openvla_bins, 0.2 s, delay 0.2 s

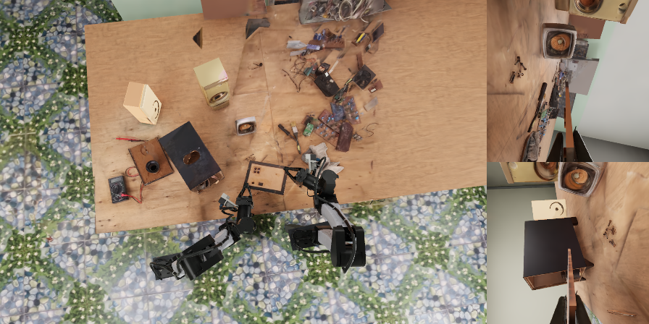R 186 33 1190, -84 -44 31, 18 32 93, 6. L 15 105 1196, 10 -95 30, -15 -31 -94, 7. Camera 1307, 0 -19 -98

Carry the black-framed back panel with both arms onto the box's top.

113 118 98 134 119 125 0 115 120 93 134 118 125 0
